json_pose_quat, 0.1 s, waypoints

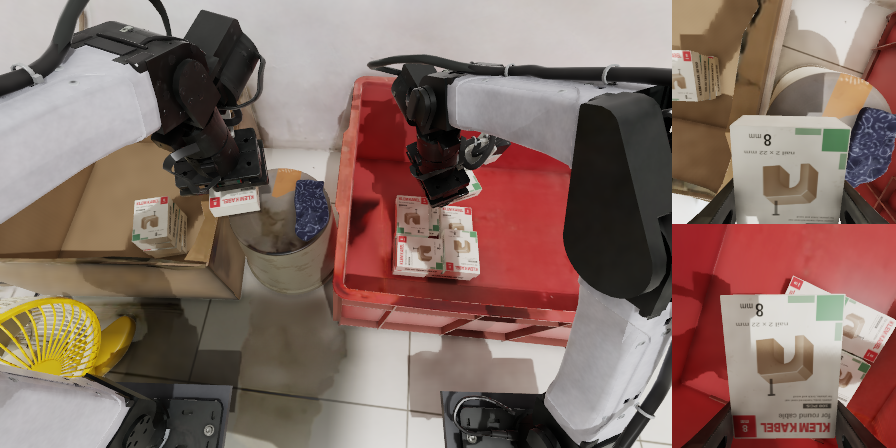R 387 -163 174, 11 -23 -97, -94 -34 -2, 65. L 318 162 282, 19 3 -98, 22 -98 1, 65. Camera 46 6 730, 43 1 -90, 3 -100 0
{"right": {"position": [0.387, -0.163, 0.174], "rotation": [0.066, 0.812, -0.570, 0.112], "gripper": 0.065}, "left": {"position": [0.318, 0.162, 0.282], "rotation": [0.006, -0.989, -0.108, -0.098], "gripper": 0.065}}

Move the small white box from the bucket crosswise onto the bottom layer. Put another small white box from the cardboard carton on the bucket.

{"right": {"position": [0.396, -0.186, 0.144], "rotation": [0.075, 0.729, -0.671, 0.116], "gripper": 0.054}, "left": {"position": [0.324, 0.143, 0.279], "rotation": [0.015, -0.985, -0.125, -0.117], "gripper": 0.054}}
